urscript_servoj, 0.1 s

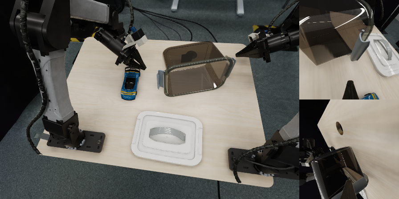R joints -13 126 91 -73 -54 -5, 378 -255 87, 0 83 -55, -30 -53 -80, 0. L joints -11 124 83 -77 61 103, 284 104 93, -39 -81 -43, -91 29 29, 0. Camera -81 1 556, 44 12 -89, 13 -99 -6
servoj([-0.2184, 2.1994, 1.5934, -1.2821, -0.9469, -0.0791]) # right
rq_move(255) # right
servoj([-0.1924, 2.1580, 1.4440, -1.3414, 1.0640, 1.7914]) # left
rq_move(255) # left

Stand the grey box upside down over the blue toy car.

servoj([-0.2096, 2.2931, 1.6921, -1.4777, -0.9372, -0.1517]) # right
servoj([-0.1947, 2.1714, 1.4562, -1.4004, 1.1054, 1.8147]) # left
